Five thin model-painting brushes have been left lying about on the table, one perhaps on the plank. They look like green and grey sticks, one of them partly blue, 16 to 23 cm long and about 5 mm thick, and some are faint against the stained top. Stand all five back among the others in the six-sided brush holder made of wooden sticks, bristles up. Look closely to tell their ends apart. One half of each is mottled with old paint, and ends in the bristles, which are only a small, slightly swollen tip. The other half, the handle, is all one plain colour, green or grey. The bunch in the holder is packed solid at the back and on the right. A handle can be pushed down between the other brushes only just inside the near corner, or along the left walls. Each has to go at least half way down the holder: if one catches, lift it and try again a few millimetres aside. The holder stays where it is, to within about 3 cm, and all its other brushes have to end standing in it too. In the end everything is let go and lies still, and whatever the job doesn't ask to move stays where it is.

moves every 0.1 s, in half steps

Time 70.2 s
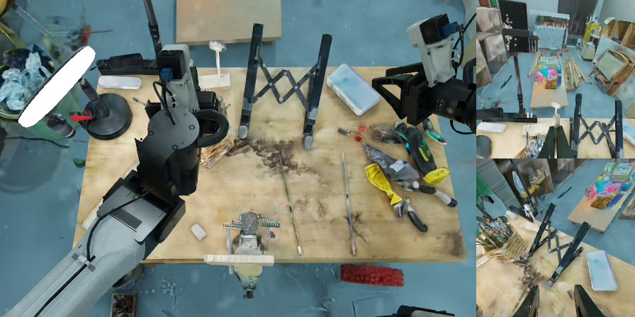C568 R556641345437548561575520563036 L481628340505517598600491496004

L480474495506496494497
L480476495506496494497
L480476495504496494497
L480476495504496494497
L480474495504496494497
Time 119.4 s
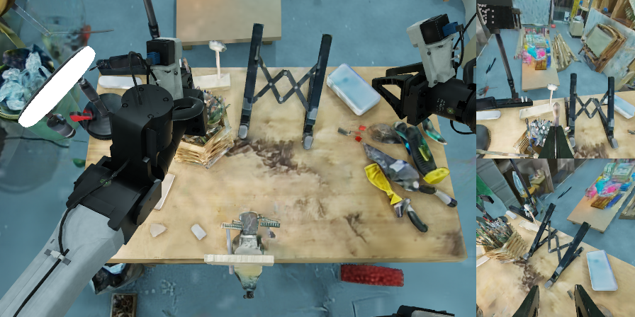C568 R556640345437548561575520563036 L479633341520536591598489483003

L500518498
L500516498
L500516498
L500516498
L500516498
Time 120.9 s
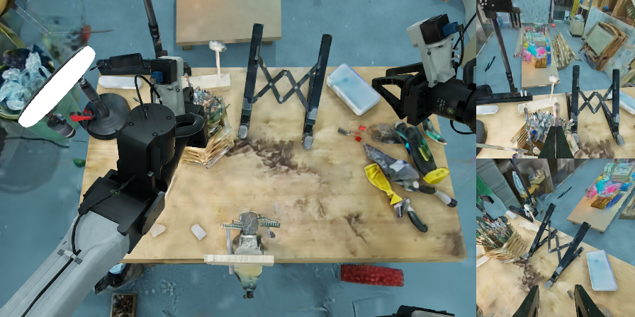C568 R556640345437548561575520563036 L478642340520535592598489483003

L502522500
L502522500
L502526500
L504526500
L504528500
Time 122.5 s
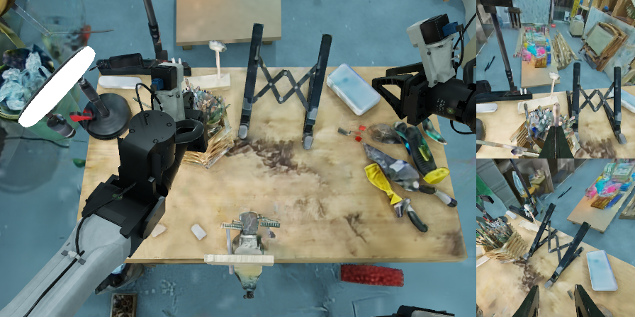C568 R556640345437548561575520563036 L478645339520535592598489483003

L502516504
L502516504
L504516504
L504514502
L502510502
L500504504
L500504504
L502504502
L502504502
L500504502
L500504504
L500504502
L502504502
L502504502
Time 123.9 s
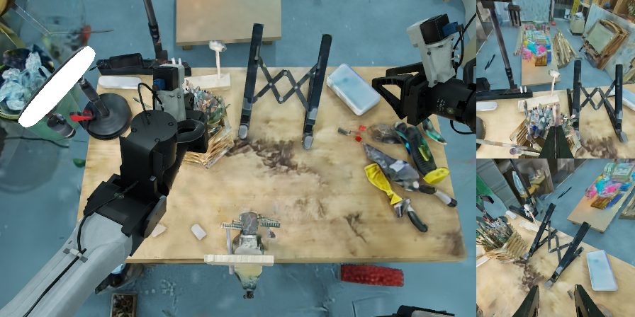C568 R556640345437548561575520563036 L478646340519536591598489483003

L500504502500500502514
L500504504500500502512
L500504502500500502508
L502504502
L502504502
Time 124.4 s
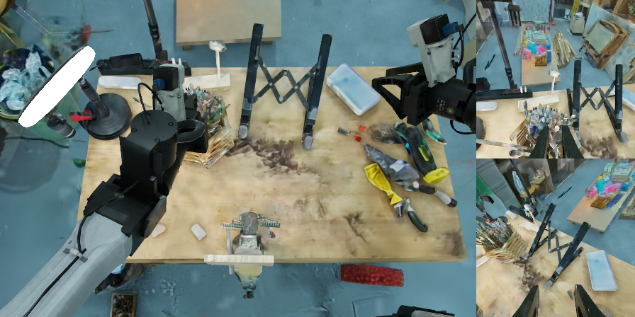C568 R556640345437548561575520563036 L478646340519536591598489483015

L502504502
L502504502
L502504502
L500500496
L497492488
L493478472
L490464454
L487442433502502498500
L482434421502502498500
L476452419496508500500
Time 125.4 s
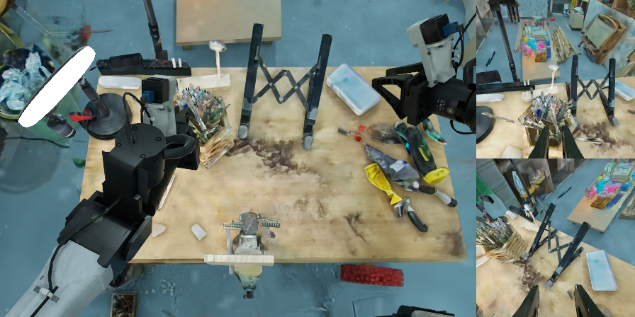C568 R556640345437548561575520563036 L475640329520540589598490482015

L474470421490512502500
L479482429488514501536
L485480437492516500536
L488476451496514500517
L492476462496514500500
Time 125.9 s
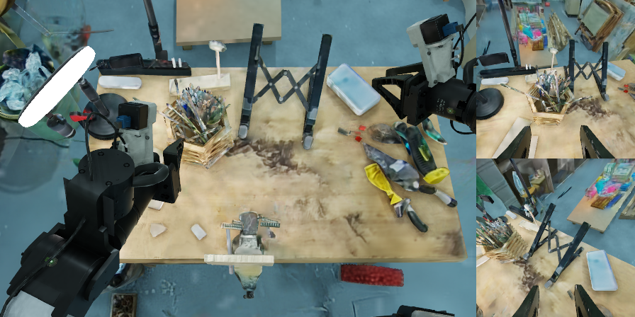C568 R556640345437548561575520563036 L470639315525549583597490477050

L497478474498512500500
L501472484502510498500
L502464490508506496500
L502462494508504496500
L502464496508504498500
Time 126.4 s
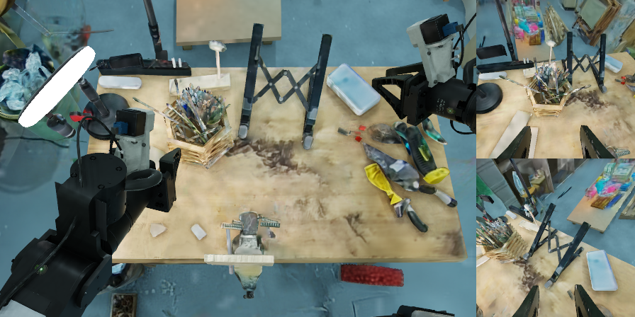C568 R556640345437548561575520563036 L470640313527552581596490475050

L502466498508504498500
L502466498508504498500
L502466498508504498500
L500468498506502496500
L500466498506502496500
L500466498508502496500
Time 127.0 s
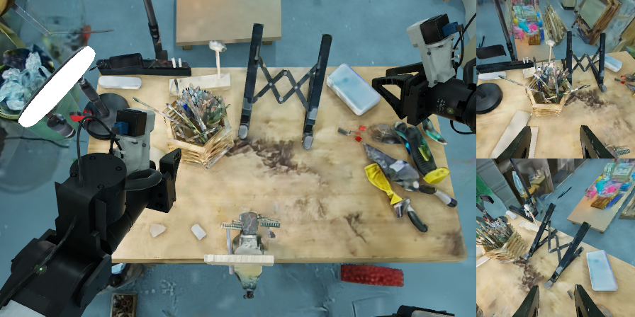C568 R556640345437548561575520563036 L470640313527552581596490474050

L502466498508502496500
L500466498508502496500
L500466498508502496500
L500466498508502496500
L502466498508502496500
L500468498508502498500
L500470498506502498500
L500476498
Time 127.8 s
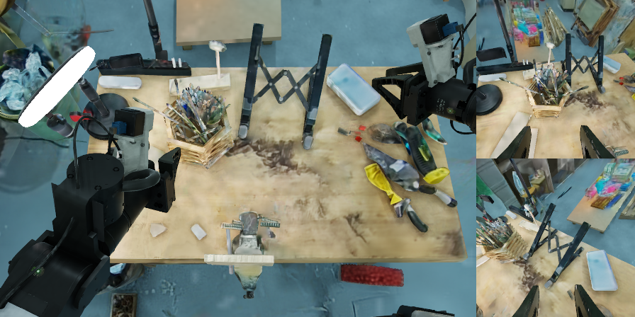C568 R556640345437548561575520563036 L470638313528551581596490474050

L502476500
L500480500
L500480498
L500482498
L500482498
L500482498
L500480498
L500482498
L500482500
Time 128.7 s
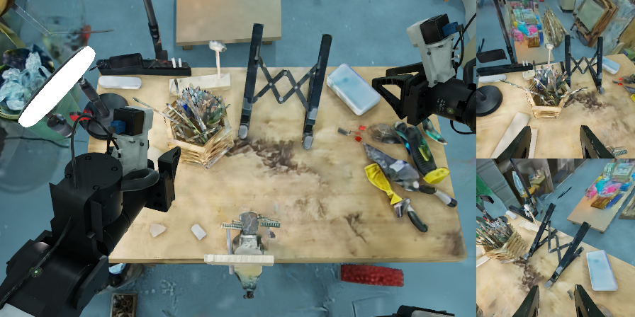C568 R556640345437548561575520563036 L470638313528550582596490473050

L500484500
L500486500
L500486498
L500486498
L500486500
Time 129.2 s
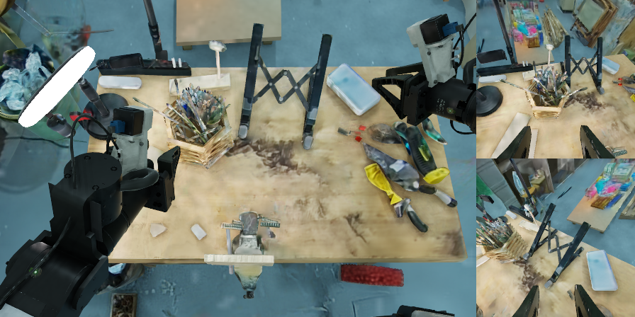C568 R556640345437548561575520563036 L470637313528550582596490473050

L500486500
L502486498
L500486498
L500486500
L500486500
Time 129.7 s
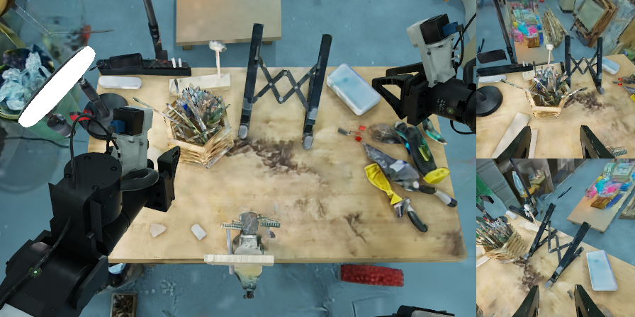C568 R556640345437548561575520563036 L470637313528550582596490473050

L500486498
L500486498
L500488500
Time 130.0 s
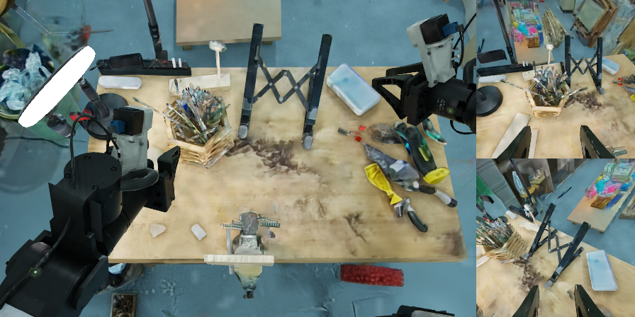C568 R556640345437548561575520563036 L470637313528550582596490473050

L500486500
done
